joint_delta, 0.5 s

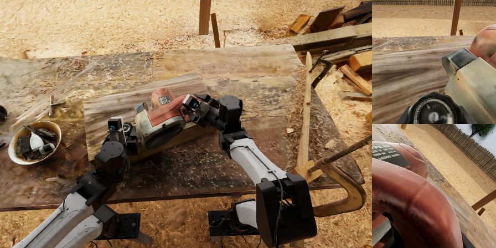R joints 11 74 40 19 -28 -39, 376 -78 226, 75 63 -23, 64 -58 51, 60. L joints -33 38 23 -1 -31 -9, 278 155 211, 97 -1 -24, -1 -100 -1, 50. Camera -101 -49 826, 54 -1 -84, -3 -100 -1

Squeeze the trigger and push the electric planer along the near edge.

R554510484493486495494 L570450482451476521458
